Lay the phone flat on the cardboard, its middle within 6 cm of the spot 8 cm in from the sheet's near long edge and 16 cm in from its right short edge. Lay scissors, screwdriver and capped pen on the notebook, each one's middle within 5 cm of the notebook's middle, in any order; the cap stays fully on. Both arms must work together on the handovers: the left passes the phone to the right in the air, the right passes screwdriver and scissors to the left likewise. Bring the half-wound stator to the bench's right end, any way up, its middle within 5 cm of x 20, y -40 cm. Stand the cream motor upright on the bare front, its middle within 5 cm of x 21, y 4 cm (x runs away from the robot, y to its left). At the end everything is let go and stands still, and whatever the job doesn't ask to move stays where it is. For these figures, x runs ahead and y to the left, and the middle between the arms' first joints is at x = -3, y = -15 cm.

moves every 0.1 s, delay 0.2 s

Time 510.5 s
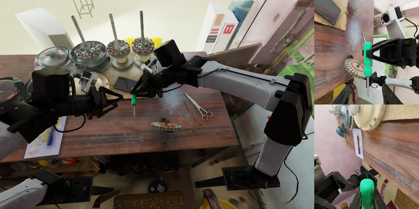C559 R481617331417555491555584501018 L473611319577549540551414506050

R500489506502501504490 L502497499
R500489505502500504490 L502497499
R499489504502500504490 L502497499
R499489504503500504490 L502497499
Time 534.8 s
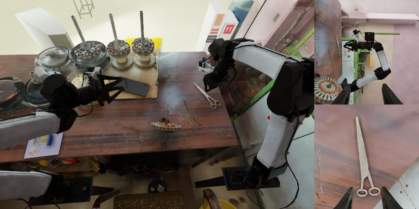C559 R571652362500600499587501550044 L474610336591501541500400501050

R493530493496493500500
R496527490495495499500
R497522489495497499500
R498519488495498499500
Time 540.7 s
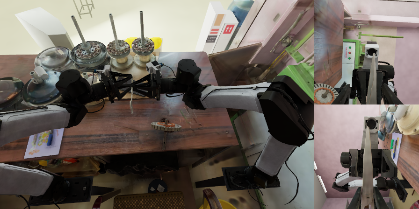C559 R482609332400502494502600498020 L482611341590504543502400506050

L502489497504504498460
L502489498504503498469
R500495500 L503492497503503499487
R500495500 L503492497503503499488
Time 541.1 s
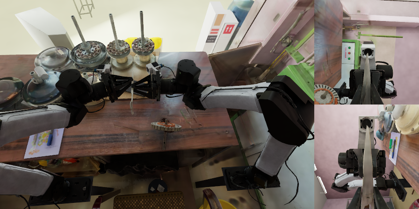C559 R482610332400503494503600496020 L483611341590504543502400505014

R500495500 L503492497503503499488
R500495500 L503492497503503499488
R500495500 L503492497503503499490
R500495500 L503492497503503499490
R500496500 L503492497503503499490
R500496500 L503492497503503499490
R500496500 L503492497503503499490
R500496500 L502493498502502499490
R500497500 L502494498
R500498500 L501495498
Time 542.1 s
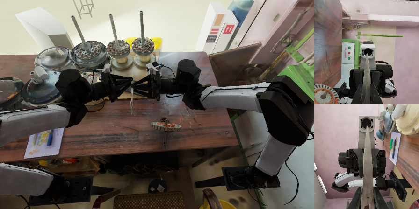C559 R482609332400502494502600497020 L483610341591503542502400504014

R500498500 L501495498
R500498500 L501495498
L501495498
L501495498
L501495498
L501495498
L501496498
L501496499
L501496498
R500499499501499500530 L501496499
R501499499501499499530 L501496499
R500499499501499499522 L500496500
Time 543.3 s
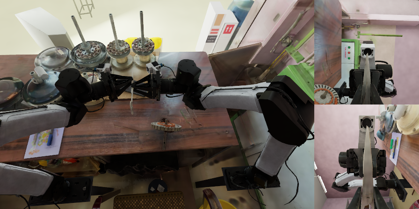C559 R482609331400502493502600497026 L483610341591503541502400503014

L498500505499496500490
R500498501 L496503507498495500490
R500497502500501501500 L496503508498494500490
R506496498500498501500 L489508502499496505490
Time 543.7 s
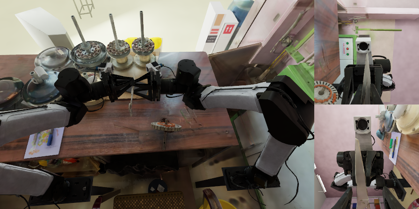C559 R482609331400502493503600498048 L484608338593501536501400501013

R512495494501496501500 L482514496500499511490
R522502493502495498500 L465522490499499520490
R530509493503495495500 L449530489498497526490
R534516489510494490500 L434539486496495533490
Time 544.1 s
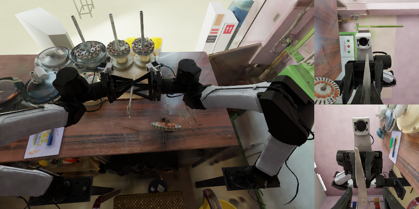C559 R484609330400502490502600499048 L481608335595505532506400497013

R533522486515493485500 L427550482493495538490
R528523482524492479500 L417564480489493546490
R524523481531491474500 L406574477487490553490
R523527481535491469500 L398576472486491557490
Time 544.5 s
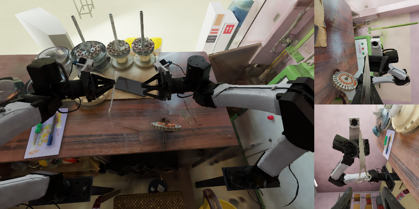C559 R494610329402513488511598515048 L463610335589526538532405492013

R524531482537491466500 L394575465484494558490
R528535479537490463510 L399571458482497556490
R530537476535488462510 L409568454480500551490
R532534477535488462506 L414565451479501548490
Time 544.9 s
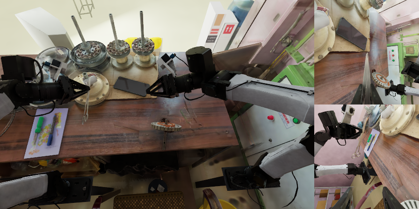C559 R498612325409542491532580551052 L433622335561563548571430501014

R534529480535488463500 L413560452479501547490
R534524481536489464500 L412553459483499546490
R534520484536489465500 L410550464485498545490
R535520485536489465500 L420549466486498539490
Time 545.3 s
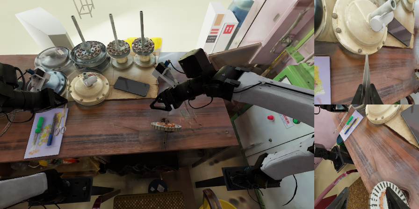C559 R504618317428570501543544579058 L408634328528585545594466508014

R536520487536490465500 L429545470487498534490
R536519487536491465500 L448546473488498524490
R537518488536491466500 L463546475489498516490
R537519488536492466500 L478544477490499509490
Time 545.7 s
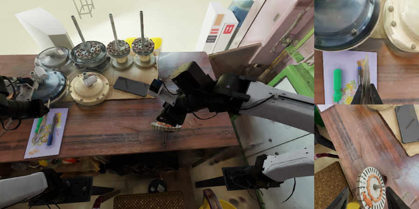C559 R510621310448583520537500593058 L388644324499590543599496511014

R536517489536492467500 L487540479490499504490
R531515489532493470500 L492533479490499502490
R528514489528493473500 L495528478490498500490
R523513493519496480500 L498522477490498500490
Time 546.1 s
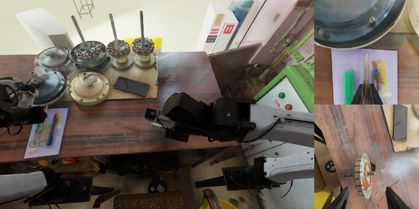C559 R515624302467584543518461590058 L384653323495590543599501510014

R519515494511497485500 L500520477489498500490
R516514499506500489500 L503520475488498499490
R514512501504501491500 L505520473486497497490
R509509502501502495500 L505520472486497497490
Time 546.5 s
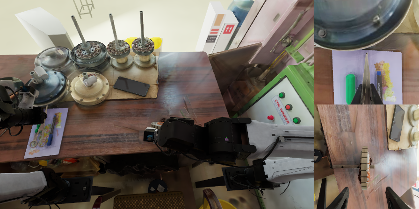C559 R517626298472580553507447585058 L383653323495590544599501510014

R504508499498502498500 L505520472486497498490
R504509499498502498500 L504519474487497498490
R504509499498502497500 L503519474487497498490
R505508499499502497500 L503519474487497499490
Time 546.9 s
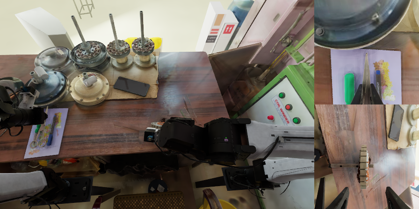C559 R517626298473580553507447584058 L384653323496590543599500510014

R505508499499502497500 L503519474487497499490
R505508499499502497500 L503519474487497499490
R505508500499502497500 L503519474487497499490
R505508500499502497500 L503519474487497499490
R505508500499502497500 L503517476488497499490
R505508499499502497500 L501513481490498499490
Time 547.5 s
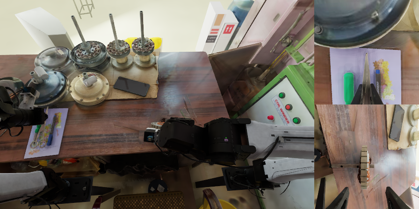C559 R517626298472580553507447584058 L384655321496591541599500510014

R505508499499502497500 L499507488494498500490
R505508499499502497500 L498504493496499501490
R505508500499502497500 L498502494497499501490
R505508500499502497500 L498502495
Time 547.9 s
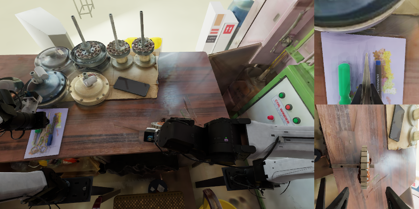C559 R517626298472580553507447584058 L385657318497594535599499511014

R505508500499502497500 L498502495
R505508500499502497500 L498502495
R505507500500501497500 L498502496
R505507500500501497500 L498502496
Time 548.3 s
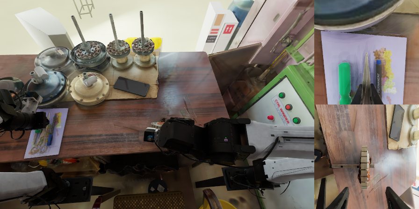C559 R517626298473580553508447585058 L385658318497594534599499512014

R505507499500501497500 L498502496
R505507500500501497500 L498502496
R505507500500501497500 L498502496
R505507500500501496500 L498502496
R505507500500501497500 L499501497
R505507500500501497500 L499500498
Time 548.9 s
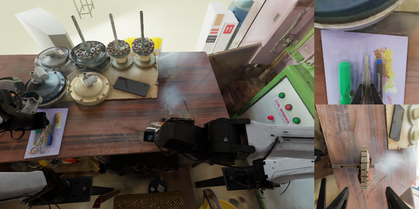C559 R517626298473580553508447585058 L385658317496594533599500512014

R505507500500501497500
R505507500500501497500
R505507500500501497500
R511515504500503493500 L497504500501500500490
R516523507500505490500 L496509501502501500490
R506524512501506494500 L497511500501501500514
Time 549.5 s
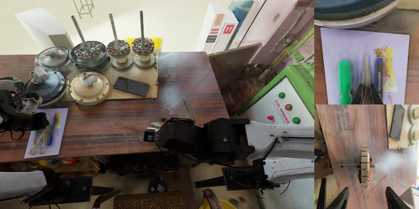C559 R517627298474581552508447585058 L385658317496594533599500512014

R493521515502506500500 L500511501501501500511
R487517518502505503500 L501505503502502500509
R485516518503505504500 L500502503
R489513516502504503500 L501501503501501500500
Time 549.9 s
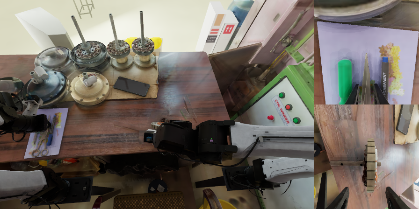C559 R518635300481583553508448585058 L384661316496595532599500513024

R493512513502504502500 L502499502
R496507510502503502500 L503494499
R498504508502502501500 L505489496499501499500
R499501506502502501460 L506480494499501498500
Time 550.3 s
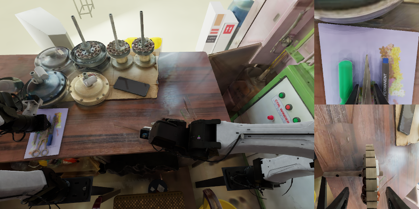C559 R515640303482582554511447584058 L384661316496595532599500513024

R499500506502502501460 L507470493
R499498503501500500461 L508458498500499501500
R499498498498498500481 L510452500498498502500
R498499496498497500488 L518446510497499502500
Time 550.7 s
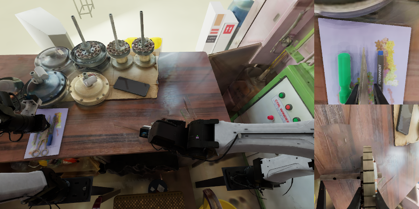C559 R515640305482581556512446583013 L385655314497595531599499513024

R498499496498497500488 L526444517497500501500
R491476506505500506488 L532444522497501500500
R484452517512503513490 L532445524497500500500
R489443517511503511490 L533453529497500500527
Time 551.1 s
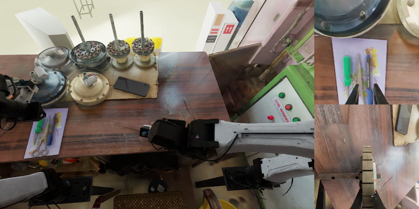C559 R515640305482581556512446583014 L391637321495595531600503509024

R494434516511502510490 L533463533497500499527
R501437514509500510490 L536478540498500499514
R505441515507498512490 L537488546499500500500
R510439521509497518490 L540498554500501500500
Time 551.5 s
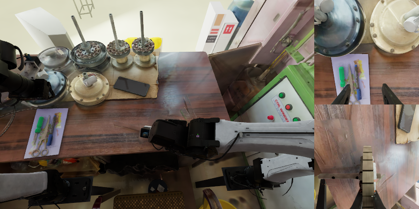C559 R518639303486584552508448585013 L403622335496595532600503504050

R515437526511497522490 L541502560502502500500
R526441530513497521490 L537504554502501500500
R530444532515496520490 L533503547501501501500
R531446534517495520490 L523500533501501501500
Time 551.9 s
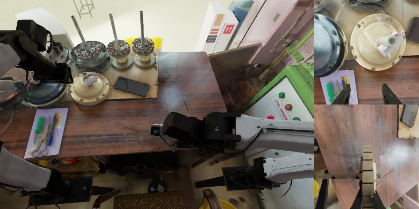C559 R529636305482587547507454588013 L417624352498595530600502499050

R531447535518494520490 L515498523
R528446537519493521490 L507497509
R526445539521492521490 L503497505
R519447539523493520490 L504497503502500499500
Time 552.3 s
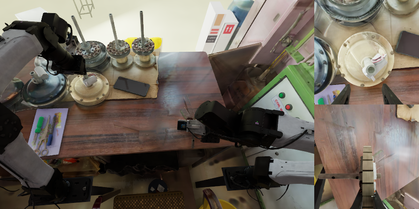C559 R550635309479587545506455589013 L423625361499595531600503497050

R514449540525493518490 L505497505503502497500
R503453538526494517490 L505497505503502497500
R495456538526495516490 L505497505503502498500
R488455538527496516490 L504497503
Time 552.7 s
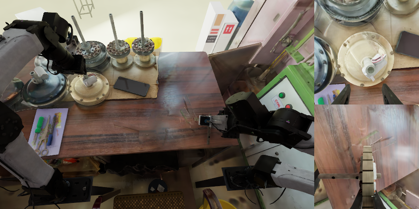C559 R565637312478586545508455589013 L423625361499595531600502497050

R485455539527497517490 L503498503
R485457536524498515490 L503498502
R486459532522498513490 L503498502
R491475519513498508490 L503498502
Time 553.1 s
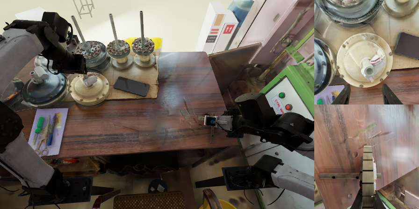C559 R568639315475584549508452587013 L423625362500595532600502497050

R496491507505498503490 L503498502
R499498502502498501490 L503498502
R502505497498499499490 L503498502
R501505498 L503498502
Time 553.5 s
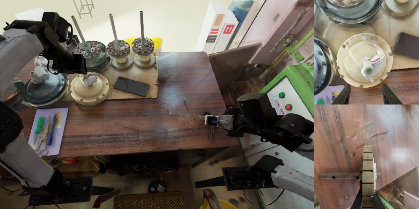C559 R569639315474583549507451587013 L423625362500595532600502497050

R501505498 L503498502
R502499502502500499490 L503498502
R502493507505502500490 L503498501
R501494506504502500490 L502498501
R501495506504502500490 L502498500
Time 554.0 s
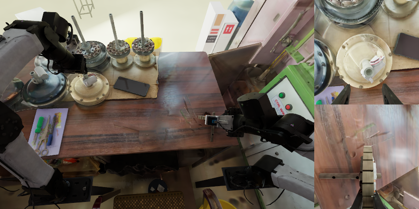C559 R569639315474583549507451587013 L424625362500595532600501496050

R502495506504502500490 L502497500
R502495507504502500490 L502497500
R502495506504502500490 L502497500
R502495506504502500490 L501497500
R502495506504502500490 L501497500
R502495506504502500490 L501497500
R501495506504502500490 L501497500
R502495506504502500490 L501497500
R502495506504502500490 L501497500
R502495506504502500490 L501497500
R502495506504502500490 L501497500
R503492510506503499540 L503502498499501499500
R505489514508504498540 L505507496497501498500
R504489513508504499529 L505515503499501499500
R501490510506502500500 L505524509500501499500
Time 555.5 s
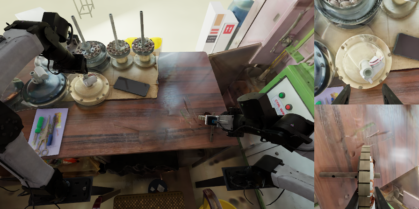C559 R570639316476583551508449586051 L424625362501595533600500495050

R497494503502500502500 L504529512500500500480
R495498498499498503500 L504530513500500500480
R498494494499499502500 L504528511499500500489
R502490491498500501500 L502526508
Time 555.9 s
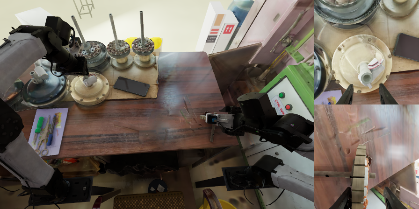C559 R570639317478582553508447585052 L425630364502594533600500495031

R508482486499501500500 L501521506
R511473484500503500500 L501517504
R509465481497504504500 L501515502
R508464480493506506500 L501514501
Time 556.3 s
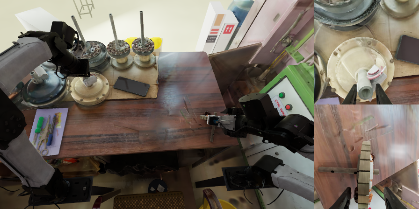C559 R572636314479583552509449586052 L425634366502594534600500495031

R506467483485512510500 L499509499497499501478
R503471486478517514500 L497504498497499501478
R504473493474525516500 L499504498497500500487
R505474496472528517500 L500504498497500500487
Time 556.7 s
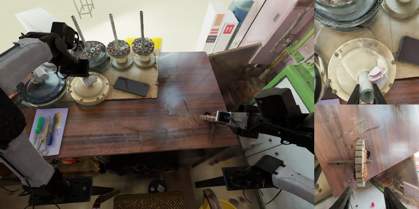C559 R574624311478585548522456587052 L425634366501594534600501495022

R506471498473530517500 L500503498497500500487
R507469499474531517500 L501503499
R506470499477528515500 L500503499
R506472499480525513500 L501503499
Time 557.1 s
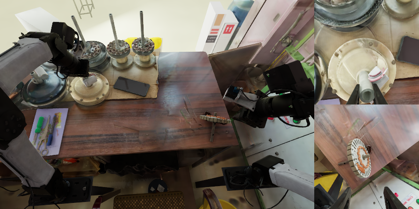C559 R578616315479592532554484582052 L425634366501594534600501495022

R504480497485517510500 L500503499
R503486497490510507500 L501503500
R500492494494505505500 L500503500
R498493494497502504500 L501503500
